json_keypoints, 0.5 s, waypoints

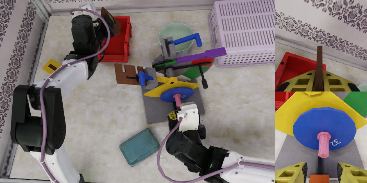R 257 -8 96, 89 22 -41, 22 -97 -3, 37. L 571 248 177, 94 -12 -32, 3 -90 44, 5. Camera -2 15 853, 40 14 -91, 6 -99 -13
{"right": {"points": [151.1, -33.8, 145.4, 250.9, 19.9, 96.9, 263.6, -35.7, 95.0]}, "left": {"points": [457.9, 262.5, 215.3, 571.0, 236.4, 182.6, 570.3, 259.1, 171.6]}}

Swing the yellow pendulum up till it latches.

{"right": {"points": [147.9, -35.3, 137.8, 245.5, 17.2, 83.4, 259.2, -39.3, 84.4]}, "left": {"points": [454.3, 261.5, 207.1, 565.8, 232.4, 172.0, 566.0, 250.6, 163.5]}}
